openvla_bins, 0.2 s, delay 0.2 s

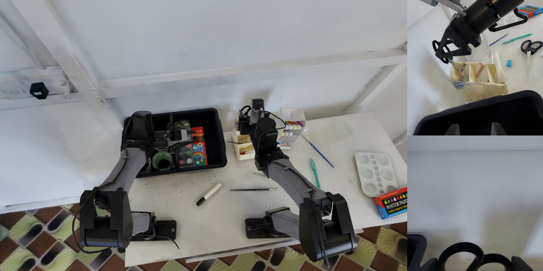R 174 -91 836, -11 -72 68, 99 -11 4, 63. L -38 6 783, 96 -7 26, 10 99 -11, 29. Camera 900, -2 -49 -87

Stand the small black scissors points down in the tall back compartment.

128 132 136 125 128 126 63 128 128 128 128 128 128 81
